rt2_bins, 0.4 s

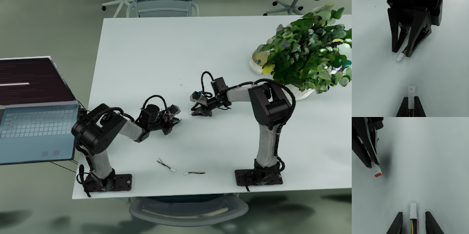R 342 -70 16, -6 81 -58, 99 -4 -16, 29. L 281 17 37, 35 -80 -48, -90 -43 6, 8. Camera -127 43 858, 46 -2 -89, -4 -100 0

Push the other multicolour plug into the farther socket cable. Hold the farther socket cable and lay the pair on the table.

0 129 129 129 129 126 129 255 128 128 128 128 128 128 255
